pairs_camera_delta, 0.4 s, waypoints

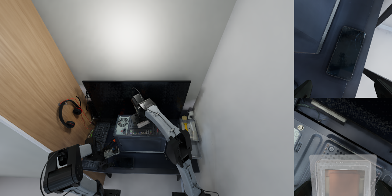R -38 151 805, -12 44 89, 89 -35 30, 92. L -238 419 801, 52 48 70, 31 67 -68, 90. Camera 984, -2 -70 -71

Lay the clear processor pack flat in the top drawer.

R: position x=+1 y=+4 z=+5 rotation rx=+0.5 ry=-0.2 rz=+0.3 grip=+1 | L: position x=+0 y=+0 z=+0 rotation rx=-0.2 ry=+0.1 rz=+0.5 grip=+1
